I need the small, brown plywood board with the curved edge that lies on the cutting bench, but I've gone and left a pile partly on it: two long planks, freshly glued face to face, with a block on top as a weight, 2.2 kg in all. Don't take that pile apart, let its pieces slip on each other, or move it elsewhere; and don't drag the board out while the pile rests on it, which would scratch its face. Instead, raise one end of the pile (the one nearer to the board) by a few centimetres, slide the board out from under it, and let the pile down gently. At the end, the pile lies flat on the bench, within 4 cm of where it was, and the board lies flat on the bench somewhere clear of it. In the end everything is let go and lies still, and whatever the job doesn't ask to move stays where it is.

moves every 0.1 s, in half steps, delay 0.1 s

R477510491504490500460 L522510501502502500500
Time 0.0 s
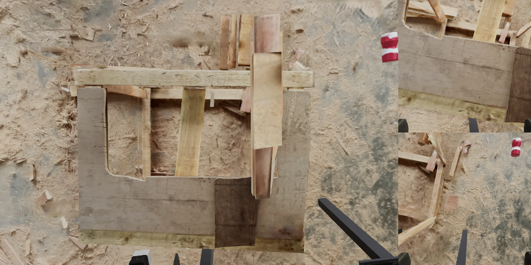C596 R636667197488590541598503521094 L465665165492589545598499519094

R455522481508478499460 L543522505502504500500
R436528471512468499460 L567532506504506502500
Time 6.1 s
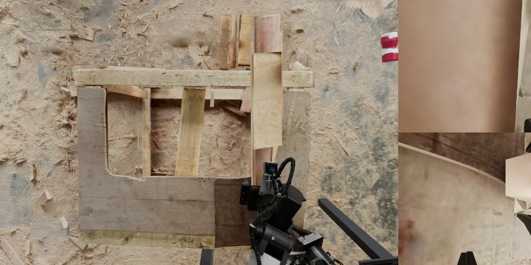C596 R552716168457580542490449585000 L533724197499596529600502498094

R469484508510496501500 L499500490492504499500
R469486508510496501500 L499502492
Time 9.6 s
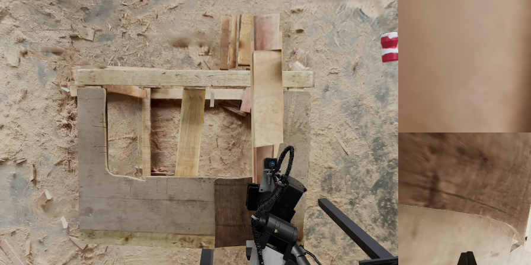C596 R539725171465580549477442578000 L532719196499599514600501497057

R508520499499500494500 L501478510
R506518499 L501478510506502497490
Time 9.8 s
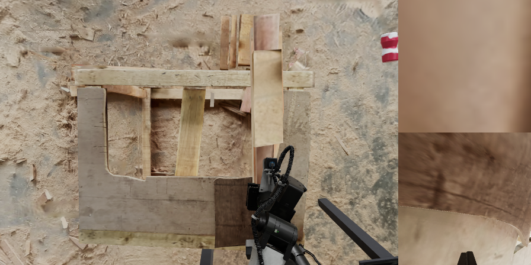C596 R539726171466580549476442578000 L532719196499599514600501497057

R504518500 L501478510506502497490
R504516500 L501478510506502497490
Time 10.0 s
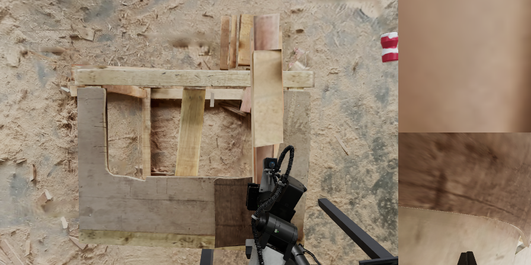C596 R539726171466581549476442578000 L532719196499599513600501497057

R504512500 L501480510506502497490
R506508499 L503482508
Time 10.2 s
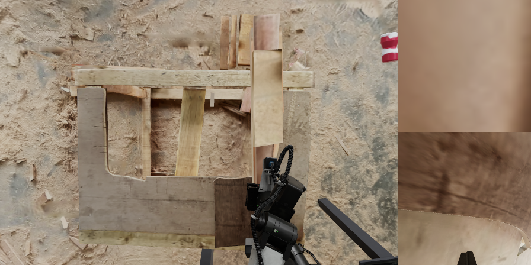C596 R539727171467581549476443578000 L531718196499599513600501496057

R506508497 L505486507
R506508497 L505486507
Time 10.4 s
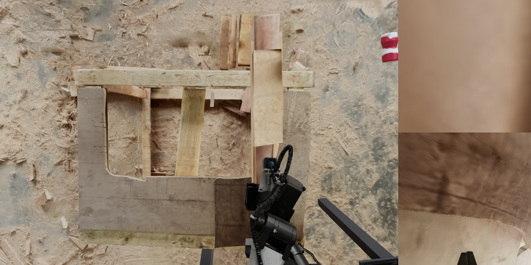C596 R538727171467581549476442578000 L531718196499599513600501496057

R506508497 L505486507
R506508499 L505488507
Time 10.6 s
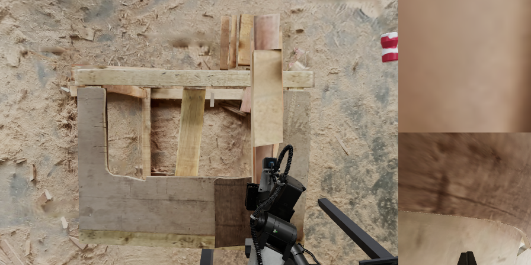C596 R538727171467581549476442578000 L531718197499599513600501496057

R506508499 L503490508
R506506499 L503490508
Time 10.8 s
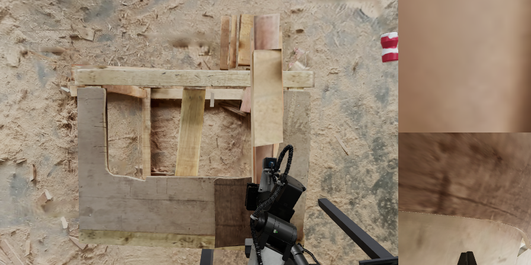C596 R538727171467581549475442578000 L531717197499599513600501496057

R506506499 L503490508
R506506499 L503490506
R506506499 L503490506
R504504500 L501492506
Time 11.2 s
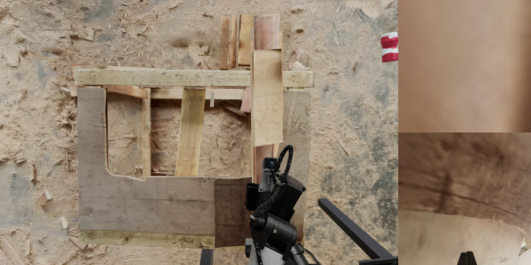C596 R539728171467581549475443578000 L531717197499599513600501496057

L501492506
L501492506
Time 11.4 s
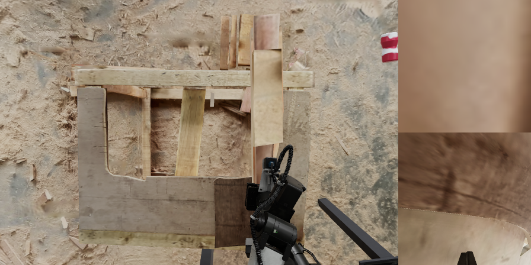C596 R539728171467581549475443578000 L531717197499599513600501496057

L503492506
R496508500 L503492506
R492514501 L501492506
R480516502 L501492506
R472514503498498498500 L503492506
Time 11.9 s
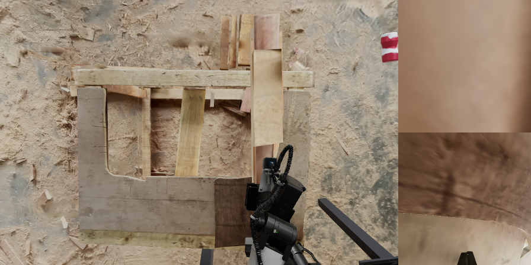C596 R538728171467580550476441577000 L531717197499599513600501496057

R454512504 L503492506
R440514503492496499500 L503494506
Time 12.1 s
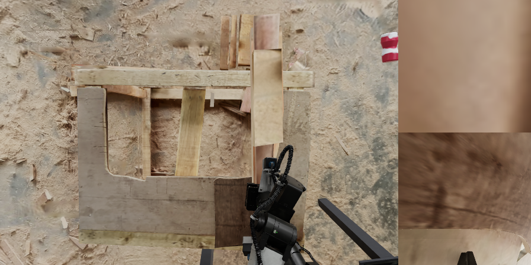C596 R535728173466579552477440577000 L531717197500599513600501496057

R428514501490496497500 L501496506
R421512499488494497500 L502498504
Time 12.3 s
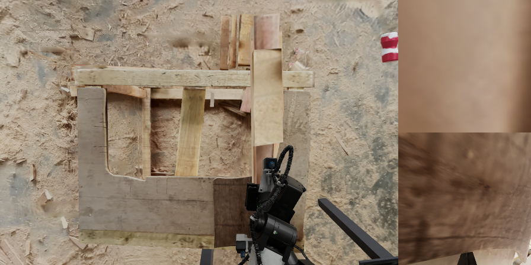C596 R529728174466578553477439576000 L531717197500599514600501496057

R415514496486494498500 L502500504
R421514493484492498500
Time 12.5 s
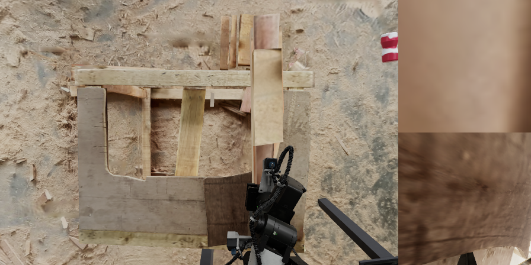C596 R522728176465578552477439576000 L532716197500599514600501496057

R446514488483494496500 L500502504
R456516487483494496500 L500504504
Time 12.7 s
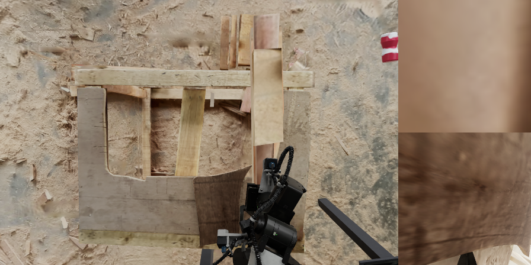C596 R515728177464578552477439576000 L532716197500599514600501496057

R462516486485494496500 L500504502
R458516487485494496500 L502504502
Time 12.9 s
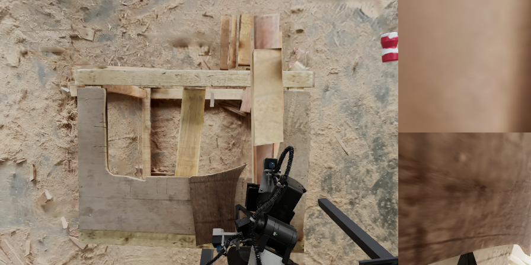C596 R513728177465578551477440576000 L532716197500599514600501496057

R468516486485494496500 L502504502
R474514485485494496500 L500504502
